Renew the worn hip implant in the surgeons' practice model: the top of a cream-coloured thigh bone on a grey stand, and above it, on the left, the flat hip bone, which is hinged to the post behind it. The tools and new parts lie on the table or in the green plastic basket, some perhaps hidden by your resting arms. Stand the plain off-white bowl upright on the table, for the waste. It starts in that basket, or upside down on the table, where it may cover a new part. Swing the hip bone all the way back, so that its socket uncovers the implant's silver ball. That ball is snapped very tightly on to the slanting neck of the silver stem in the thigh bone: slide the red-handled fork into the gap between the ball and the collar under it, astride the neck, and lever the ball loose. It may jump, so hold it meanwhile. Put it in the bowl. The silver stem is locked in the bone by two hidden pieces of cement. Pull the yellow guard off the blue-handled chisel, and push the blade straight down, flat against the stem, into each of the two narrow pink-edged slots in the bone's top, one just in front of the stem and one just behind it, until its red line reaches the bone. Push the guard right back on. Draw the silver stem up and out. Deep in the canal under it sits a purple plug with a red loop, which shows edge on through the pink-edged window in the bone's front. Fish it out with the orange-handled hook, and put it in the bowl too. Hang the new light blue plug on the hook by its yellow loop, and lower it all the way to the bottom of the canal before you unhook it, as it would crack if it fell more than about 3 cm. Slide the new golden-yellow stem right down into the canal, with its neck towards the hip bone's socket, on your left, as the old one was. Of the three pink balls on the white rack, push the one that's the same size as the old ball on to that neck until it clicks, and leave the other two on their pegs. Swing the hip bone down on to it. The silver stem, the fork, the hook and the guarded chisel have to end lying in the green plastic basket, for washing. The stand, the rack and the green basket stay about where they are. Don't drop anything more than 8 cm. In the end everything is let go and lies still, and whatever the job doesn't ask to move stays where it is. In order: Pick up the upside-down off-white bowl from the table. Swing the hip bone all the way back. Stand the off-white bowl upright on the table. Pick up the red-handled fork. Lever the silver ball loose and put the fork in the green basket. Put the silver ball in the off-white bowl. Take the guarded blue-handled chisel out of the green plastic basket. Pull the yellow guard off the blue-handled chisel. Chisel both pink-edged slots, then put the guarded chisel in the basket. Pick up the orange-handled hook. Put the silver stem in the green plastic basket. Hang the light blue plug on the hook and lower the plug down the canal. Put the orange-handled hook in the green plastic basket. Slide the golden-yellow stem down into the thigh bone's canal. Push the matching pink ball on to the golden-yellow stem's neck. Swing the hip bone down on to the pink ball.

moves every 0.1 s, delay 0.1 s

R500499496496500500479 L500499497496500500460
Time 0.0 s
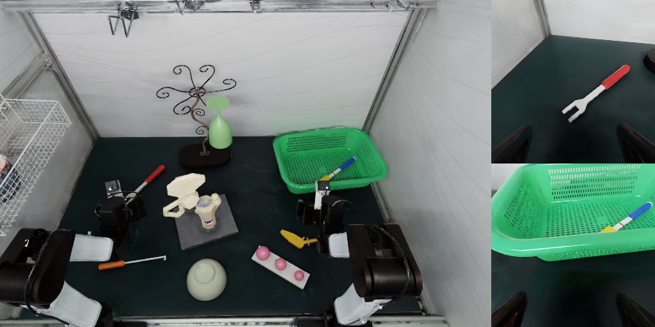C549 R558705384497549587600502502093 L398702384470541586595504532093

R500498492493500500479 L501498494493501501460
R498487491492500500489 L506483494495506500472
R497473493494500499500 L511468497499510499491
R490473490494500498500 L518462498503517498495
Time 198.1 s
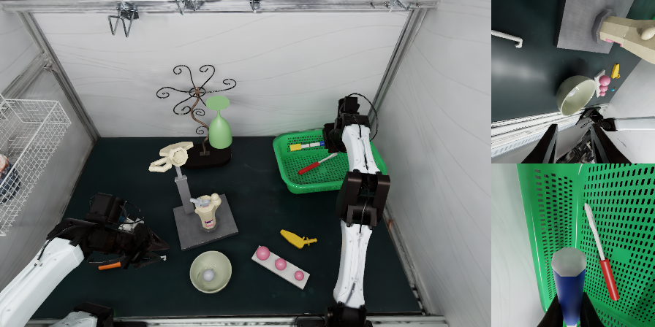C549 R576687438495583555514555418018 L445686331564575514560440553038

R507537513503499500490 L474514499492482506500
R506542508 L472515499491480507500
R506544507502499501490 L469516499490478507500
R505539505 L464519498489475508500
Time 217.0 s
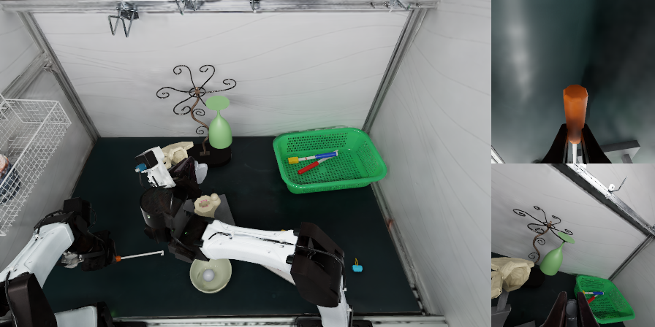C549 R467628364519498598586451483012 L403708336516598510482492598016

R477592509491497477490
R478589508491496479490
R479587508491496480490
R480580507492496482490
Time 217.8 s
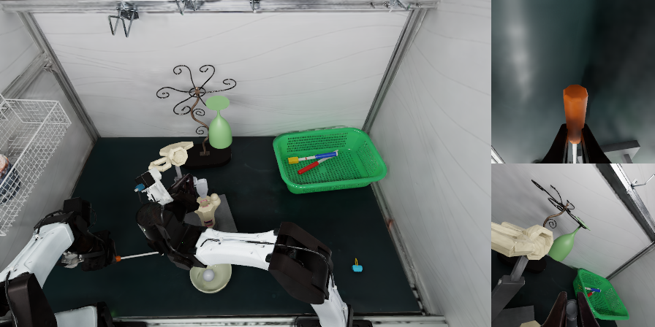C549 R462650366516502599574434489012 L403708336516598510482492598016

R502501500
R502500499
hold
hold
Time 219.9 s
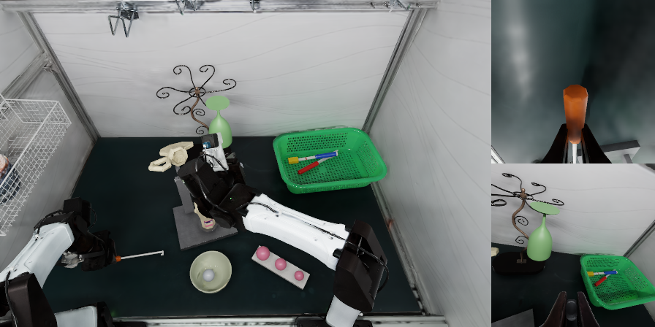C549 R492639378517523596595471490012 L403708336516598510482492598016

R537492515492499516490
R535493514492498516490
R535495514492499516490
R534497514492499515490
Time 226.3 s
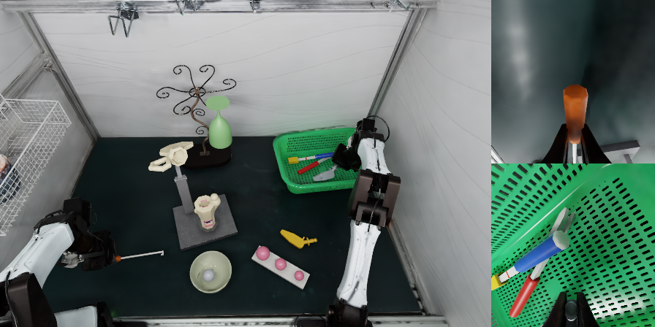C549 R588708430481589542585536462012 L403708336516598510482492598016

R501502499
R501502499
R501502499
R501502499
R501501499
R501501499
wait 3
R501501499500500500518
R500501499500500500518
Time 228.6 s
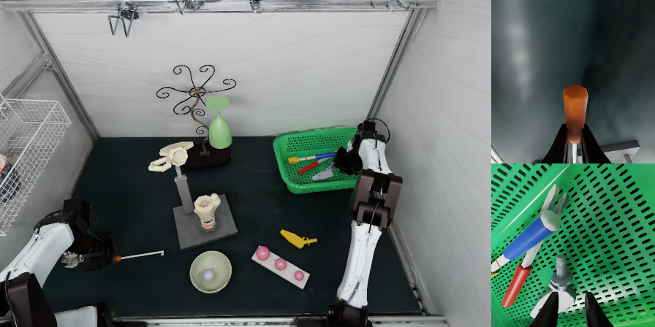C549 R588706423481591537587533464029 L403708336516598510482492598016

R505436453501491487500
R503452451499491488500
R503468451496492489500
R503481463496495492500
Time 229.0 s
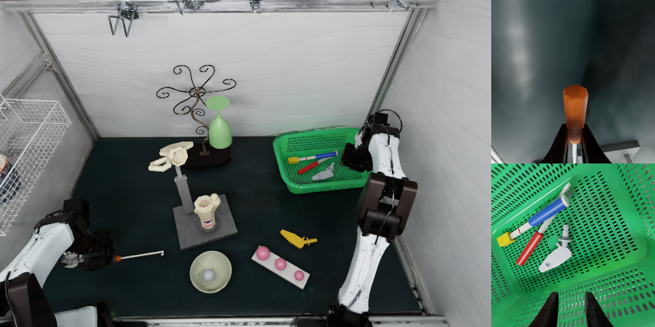C549 R589691412487592537593524471029 L403708336516598510482492598016

R504487463495495493500
R504488459494495493500
R503488451492495493500
R503484462495496494500
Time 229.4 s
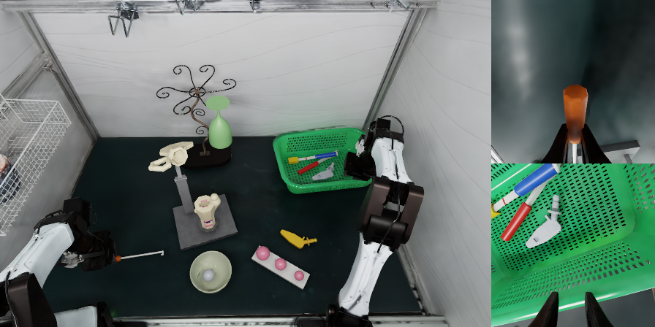C549 R589691398491596527596515476029 L403708336516598510482492598016

R503487462495496495500
R503493459494495495500
R503499450492495496500
R503495462494496496500
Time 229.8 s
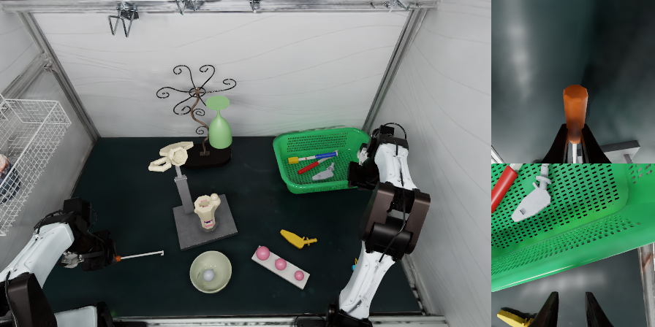C549 R590692387494598520597510480029 L403708336516598510482492598016

R502495463495496496500
R501497462495495497500
R500501453493495497500
R502497466495497497500
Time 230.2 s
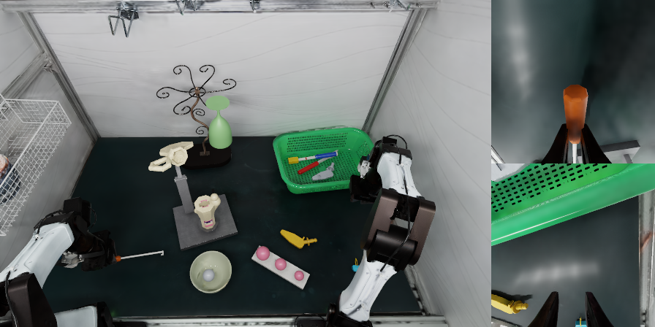C549 R590695375495599512598507483029 L403708336516598510482492598016

R500497467496496497500
R498500464496495498500
R497504454494495498500
R500500466496496498500
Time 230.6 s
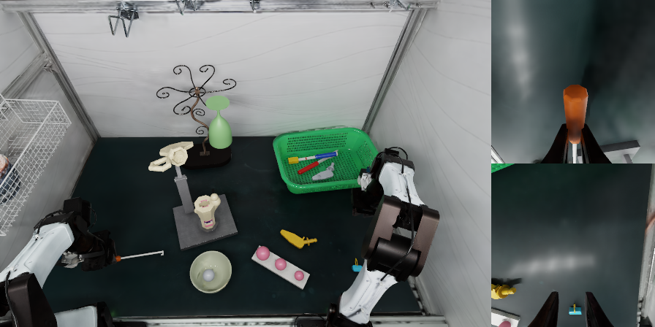C549 R590697366495600506599505487029 L403708336516598510482492598016

R499500468498496498500
R497502466499495498500
R494506457497495498500
R496502468499495498500
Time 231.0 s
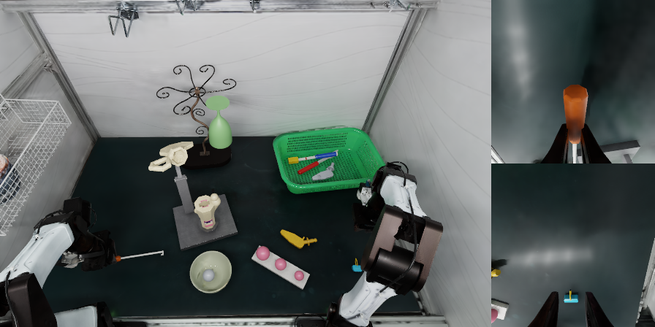C549 R589701354496600501599504491029 L403708336516598510482492598016

R497502473500495498500
R497503476501495498500
R495504474501496498500
R496502477501496498500
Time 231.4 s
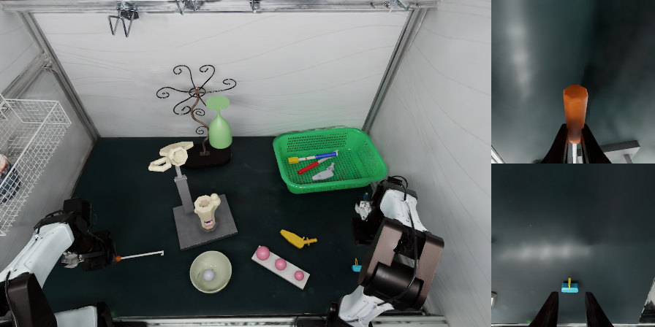C549 R587704343496600498600504496029 L403708336516598510482492598016

R497501482502497498500
R499499488502498498500
R499499490
R499498491501498498500
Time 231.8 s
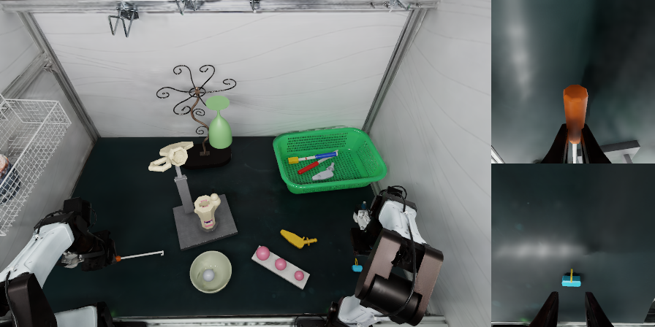C549 R586706339497600499600503499029 L403708336516598510482492598016

R498499490
R498498489
R498498489
R498499489501499499500
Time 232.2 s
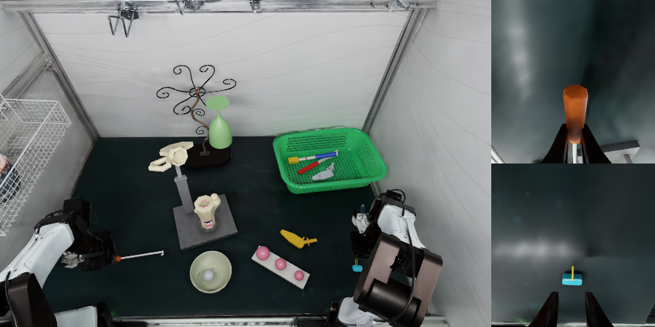C549 R586707337498600499600502500029 L403708336516598510482492598016

R499498491
R499497494
R500496496
R500496497
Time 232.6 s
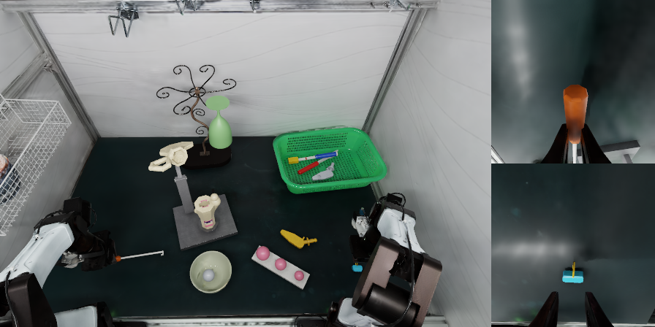C549 R585708335498600499600502502029 L403708336516598510482492598016

R499496496
R499495496
R499496496
R499498496
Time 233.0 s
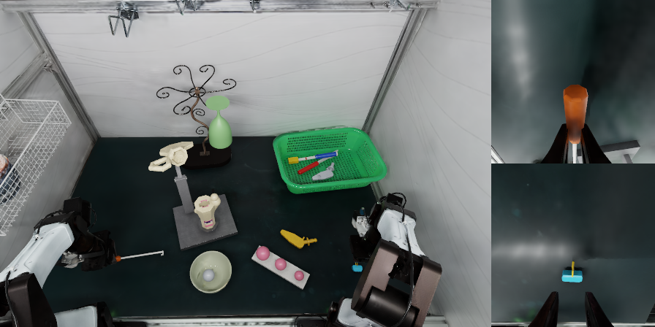C549 R586707335499600501600501502029 L403708336516598510482492598016

R498500496
R498500497
R499500498
hold
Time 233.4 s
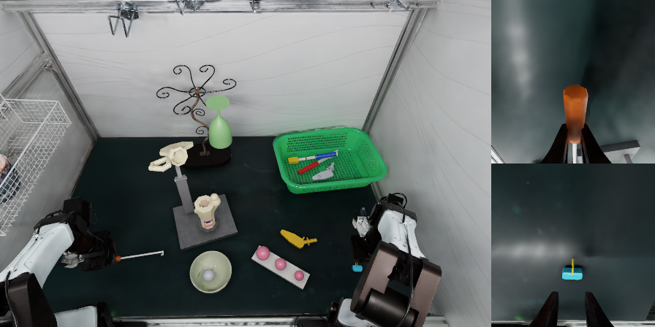C549 R585706334499600500600501501029 L403708336516598510482492598016

hold
hold
hold
R501501502501501500524
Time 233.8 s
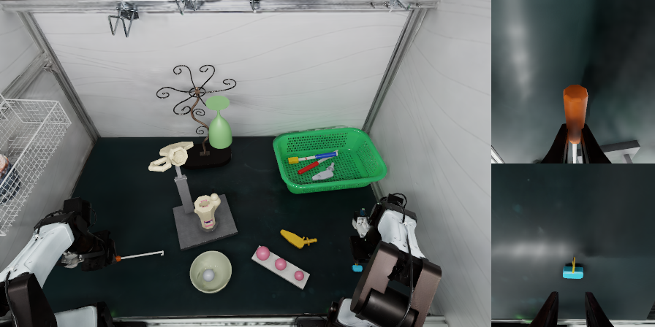C549 R585706334499600499600501501029 L403708336516598510482492598016

R502501503501501499524
R502506502502502499513
R503512501503503499500
R502518499503504499500
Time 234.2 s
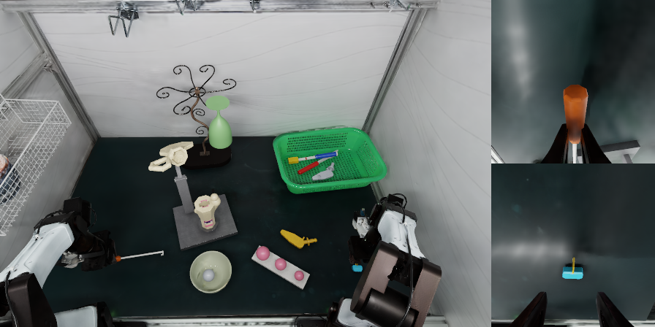C549 R585708333499600499600501501053 L403708336516598510482492598016

R503518501503504499500
R503516503504503499500
R504511506504503498500
R504511506503503499500
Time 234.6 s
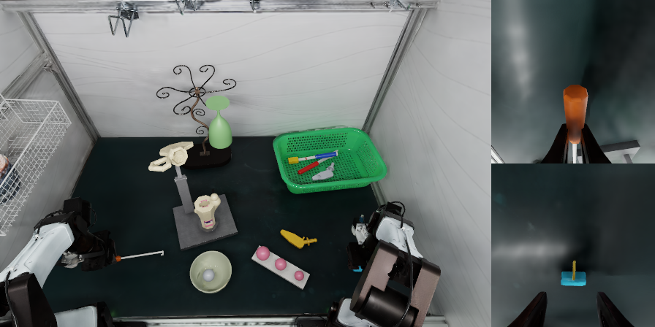C549 R585712331499600500600501499053 L403708336516598510482492598016

R503510506503503499500
R502512505502502500500
R502512504
R501511503
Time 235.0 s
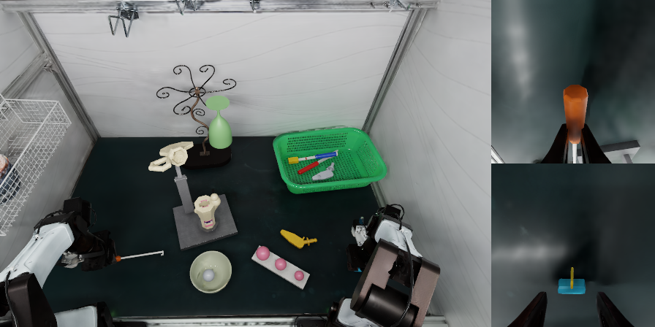C549 R586715331499600501600501498053 L403708336516598510482492598016

R500509503500502500500
R499507503
R500505503
R501504503
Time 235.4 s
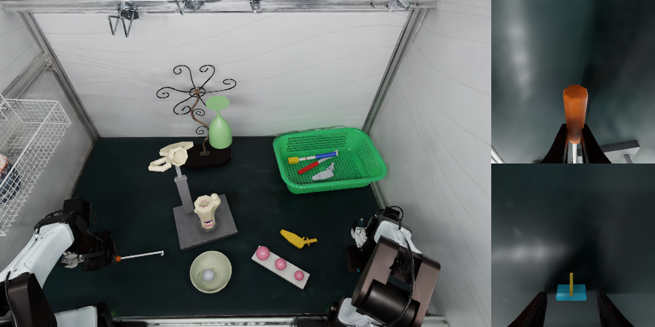C549 R586717331499600500600501497053 L403708336516598510482492598016

R500504502
R500504502
R500504502
R500503502
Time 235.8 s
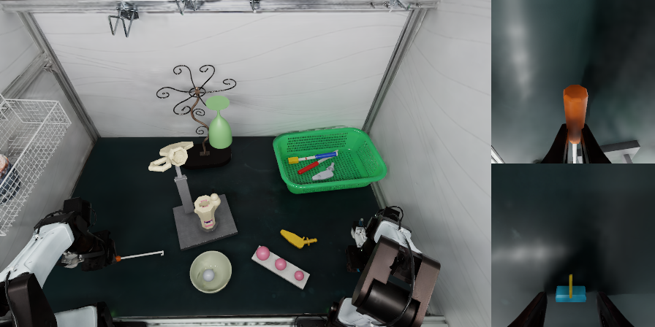C549 R586717331499600501600501497053 L403708336516598510482492598016

R500502502
hold
hold
hold
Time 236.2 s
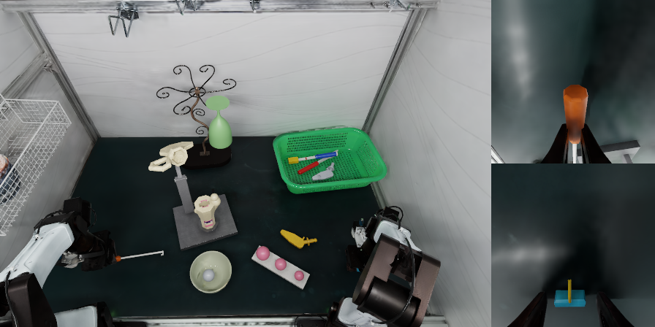C549 R586718332499600501600501496053 L403708336516598510482492598016

hold
hold
R500500499500500501460
R500500499500500501460
R500500500500500501467
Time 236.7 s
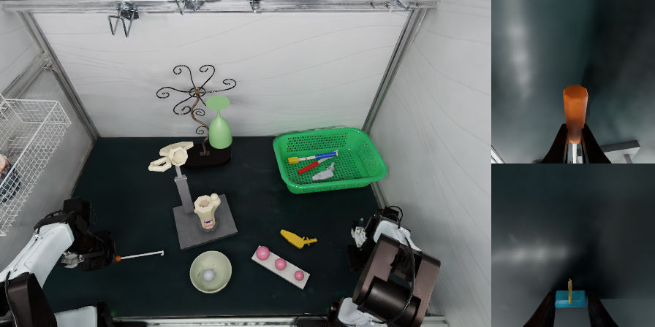C549 R586718332499600501600501496027 L403708336516598510482492598016

R500500500500500500475
R500499500500500500475
R500499500500500500475
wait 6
R497496496499500502490 L502496499500499503490
R495492492497500503490 L505491498500498507490
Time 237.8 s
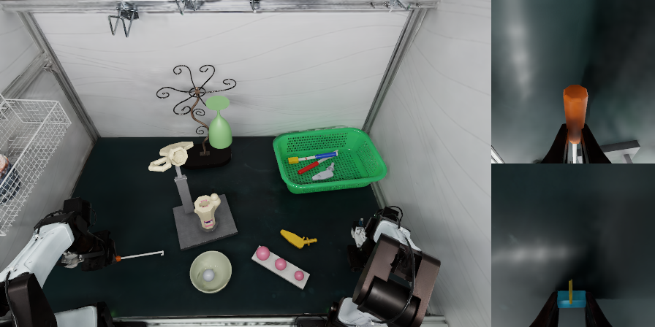C549 R586718332499600501600501496027 L403708336516598510482492598016

R488481491497499505490 L511480500502500512490
R484470493499498507490 L514472501503501517490
R475461500505497509490 L515463506505504519490
R466458504509496512490 L515458511508505520490
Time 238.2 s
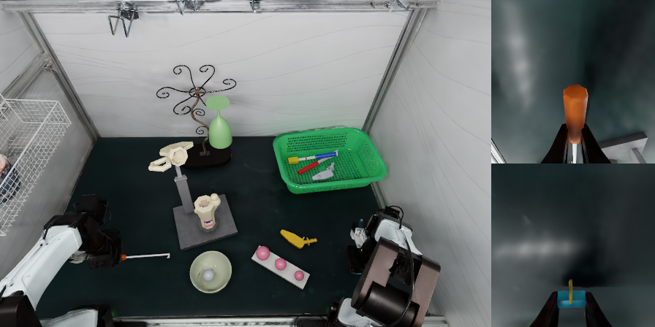C549 R583713329495600498600505496027 L409703336506599512491488599016

R456463505510495515490 L511460511508505519490
R452468506510495516490 L508463509508505518490
R456473507509496516490 L504469507506503516490
R457474511510496515490 L504470508506504516490
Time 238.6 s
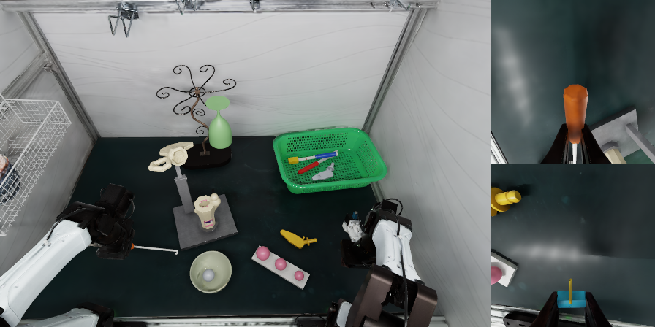C549 R573703331484599506599516503027 L417692340492597521506479598016

R458473515511496515490 L505470510506505516490
R458473517511495514490 L506470510506506515490
R458473520511495514490 L506469511507506514490
R458473522511495515490 L505469511507506515490
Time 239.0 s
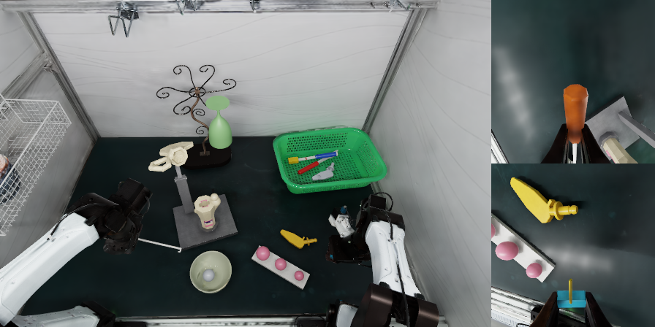C549 R559696334470595512595529512027 L423683342482594529520475595016

R457473524512495515490 L506469511507507515490
R457473526512494515490 L506469512507508515490
R457472529513493515490 L506469512508508515490
R458472531514493516490 L506468512508508515490
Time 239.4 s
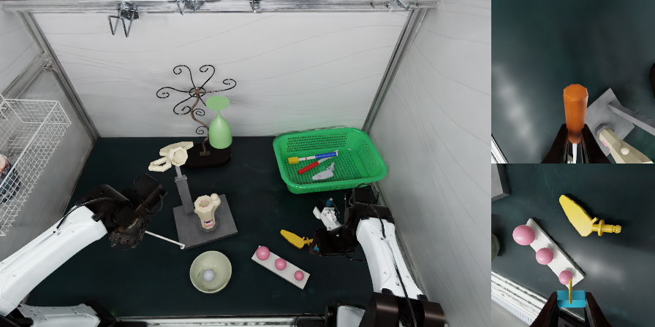C549 R548692337459590514590538520027 L427676345476590536531472591016

R457473533514493516490 L507469512508509516490
R456475533513492517490 L506469512508509516490
R457475532513492516490 L505470512508509516490
R457475533514491517490 L506469513508510516490
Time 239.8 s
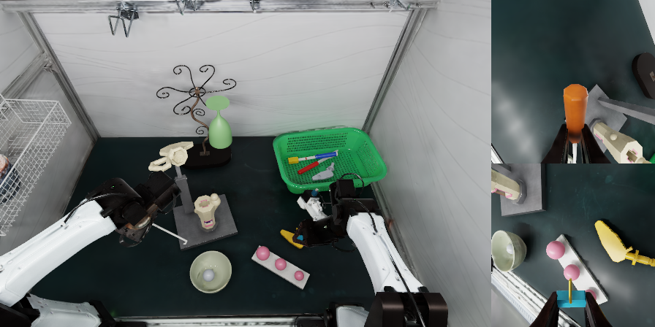C549 R535687344445582516581549532027 L433667348470584545545471584016

R456474533515491517490 L508468514509511517490
R458475532514491517490 L509470513509510516490
R456475532514490517490 L510470514509511517490
R454475532515489518490 L511469515510511517490
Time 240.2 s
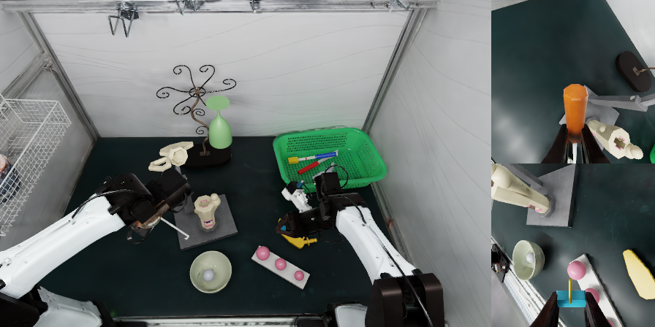C549 R524685350433573516571556542027 L438660351467577554557471577016

R458476529514489517490 L510471514509510516490
R457477529515489518490 L512470515510511517490
R455477530516488519490 L514469515511511518490
R461478525515489516490 L512473514510510516490
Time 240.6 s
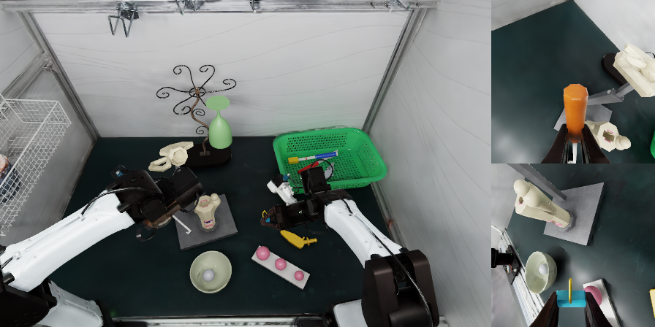C549 R514684354424564514561561551027 L442654354466570562567472568016

R459479525515488517490 L515472515511510517490
R457479525517487519490 L518470517512511519490
R464480521515489516490 L515474515510509515490
R465481518515489516490 L518474516512509517490
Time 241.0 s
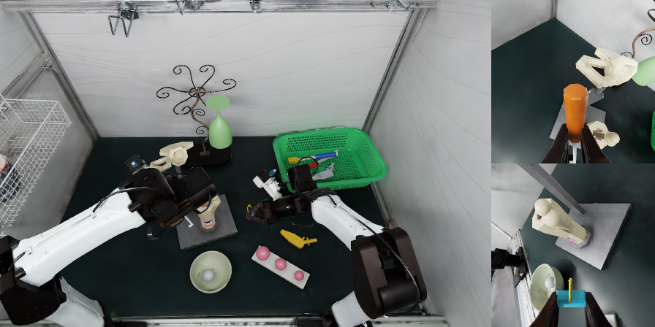C549 R502685360415552508545564562027 L450647357465560572579478557016

R465480518516489517490 L522471518514510518490
R467483515514489516490 L532468522517512521490
R473486512512491513490 L537467524518512522490
R482483510511494510490 L526473519515507517490
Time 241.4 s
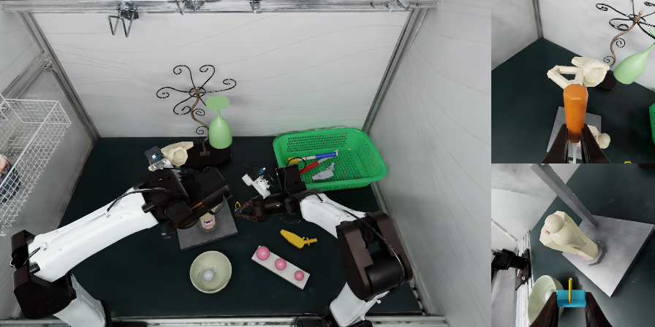C549 R495685362410543505535564568027 L456643361466549580587486546016

R488481507509495508490 L527476518515506515490
R491484505507496506490 L528478517514505514490
R492486504506497505490 L527480515513504512490
R493487504506497505490 L526487513512503510490
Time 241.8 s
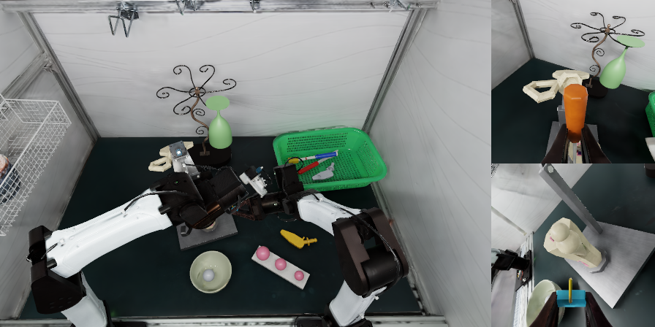C549 R493684363408540505531563571027 L466640366467535588593496537016

R493487504506497505490 L522492511511502508490
R494489504505497504490 L518494510510501507490
R496492503503498503490 L512501508507500506490
R498496501 L508504506505499505490
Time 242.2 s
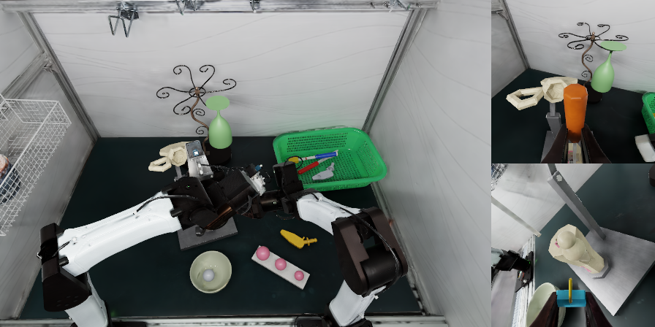C549 R491681364407536504527561575027 L471639368469529591594499533016

L505506504505499504490
L504506503504498503490
R500502499 L503504503504498502490
R500502499 L501501502504498502490
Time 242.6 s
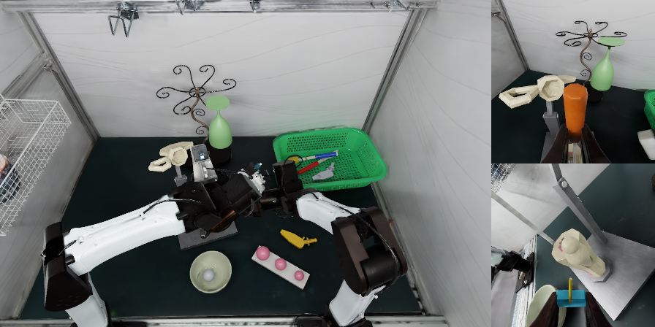C549 R491680365406535504526560575027 L472643368469528591595501532016

R501502499 L501503502504498502490
R501502500 L500504502504498502490
R501502500 L500500502504498502490
R501502500 L500497502504498501490
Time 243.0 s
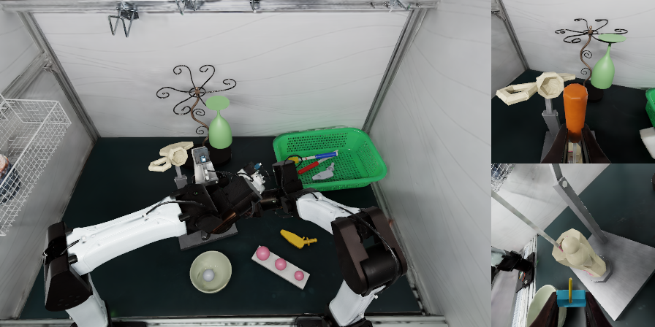C549 R491680364406535504526561575027 L472645369468528591595502532016

R501502500 L500494502504498501490
R501502500 L500494502504498501490
R501502500 L500494502504498501490
R501502500 L500494502504498501490
L500495501504498501490
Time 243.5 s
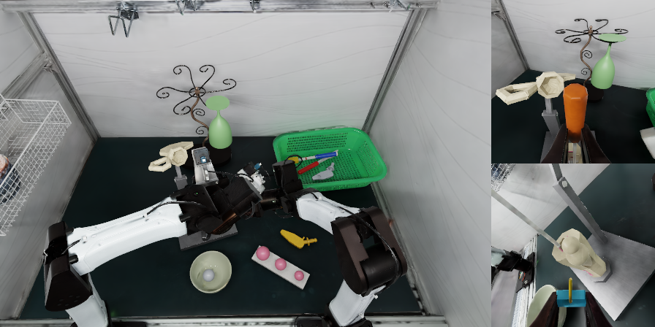C549 R491681364406535504526561575027 L472645369468527591594502533016

L501496501503499501490
L501498501
hold
hold
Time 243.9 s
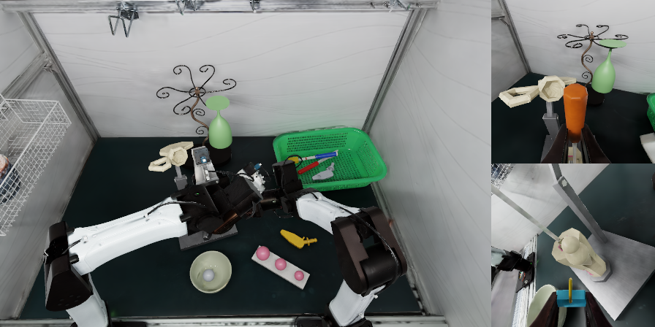C549 R491681364406535504526561575027 L472643369467524591594501534016

hold
L500502500
L500502500
L500502500
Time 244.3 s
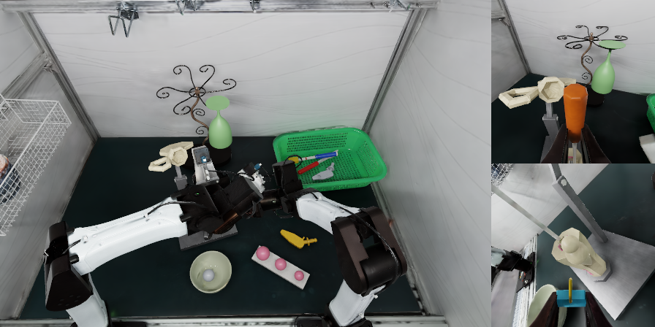C549 R491681364406535504526561575027 L472643369467524591594501534016

L500502500
L500502500
L500502500
L501502500
L502503500501500500490
L501505499
L501506499
L500505499
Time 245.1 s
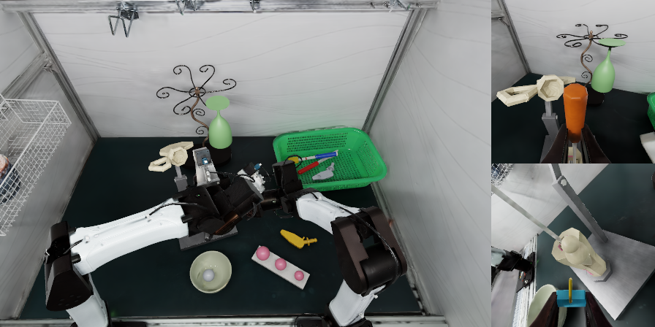C549 R491681364406535504526561575027 L472646369467524591594502534016

L500504499
L500506500502500498490
L501507500503500498490
L501509501503500496490
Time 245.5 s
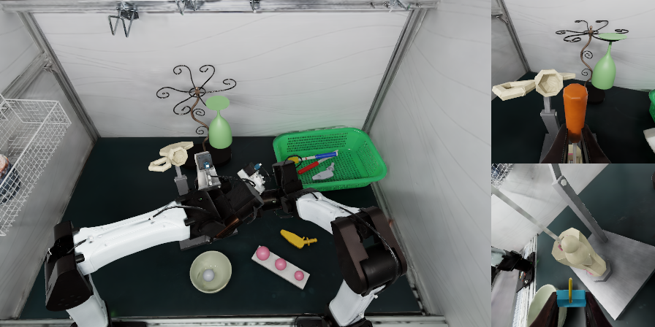C549 R491681364406535504526561575027 L472650369467524591594503534016

L502508501504500494490
L502508501504500492490
L501509501505500491490
L500510501504500491490
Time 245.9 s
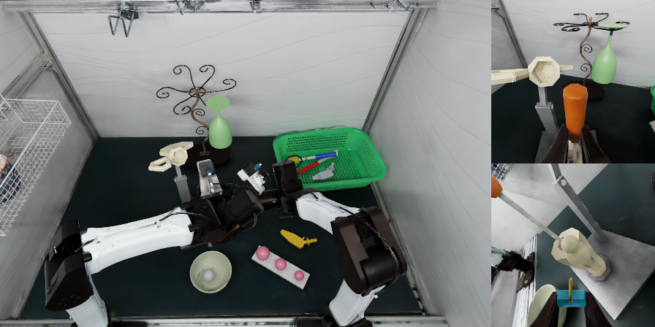C549 R491681364406535504526561575027 L473656369467523592594502533016

L500510501504499490490
L499508501504499491490
L499510501503499492490
L499513501503500493490
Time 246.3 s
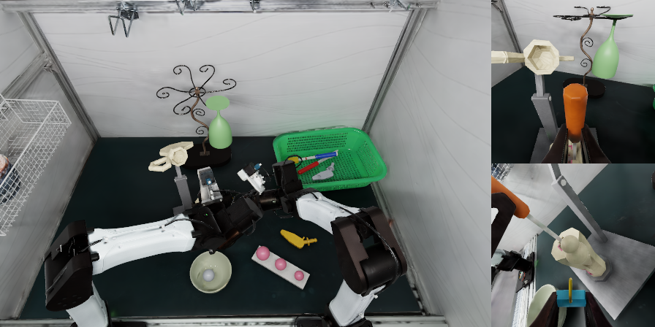C549 R491681364407535504526561575027 L472663369467522592594500533016

L500512501502500493490
L500509502502500494490
L501505502502500494490
L501505502501500495490
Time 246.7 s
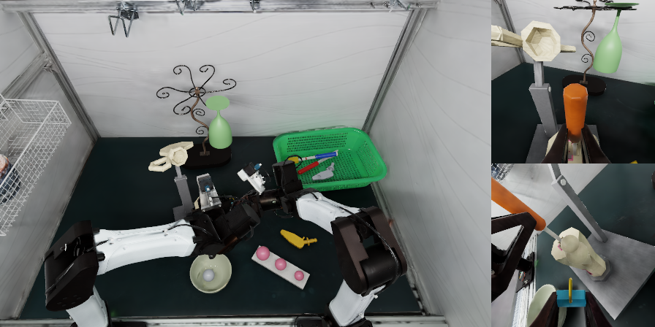C549 R491681364407535504526561575027 L472668369468522592594498533016

L501505503501500495490
L502505503501500495490
L502507503501499496490
L501507503500499496490
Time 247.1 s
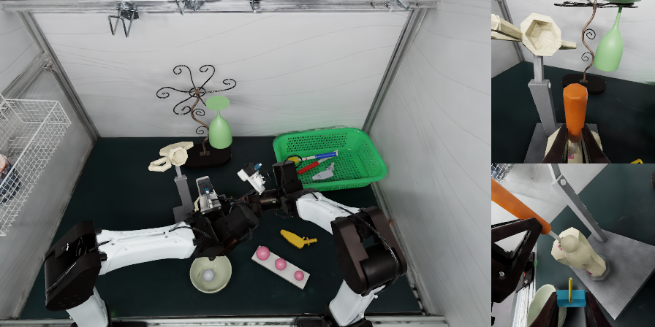C549 R491681364407535504526561575027 L472670369468522592594498533016

L501505503500500496490
L500503502501500496490
L500502502501500496490
L500500502500500496490
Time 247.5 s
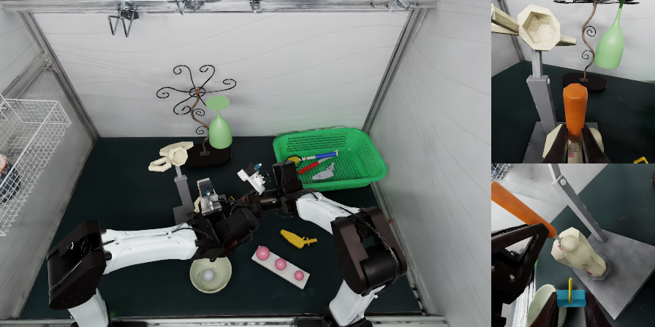C549 R491681364407535504526561575027 L472672369468521592594498534016

L501500502500500496490
L501500502499500496490
L500500502499500496490
L500500502499500496490
L501500502499500497490
L502500501499501497490
